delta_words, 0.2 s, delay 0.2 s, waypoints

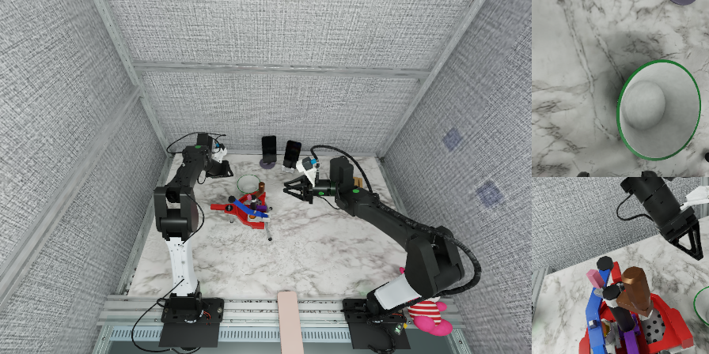R 89 621 440, -96 22 15, 21 26 94, 24. L -149 759 602, 42 85 32, 91 -38 -17, 29. Camera 882, 2 79 62, 100 -2 0

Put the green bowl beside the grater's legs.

R left 1 up 1 near 1 tipaway 0 open 1 L right 5 down 10 away 1 tipaway 0 close 1
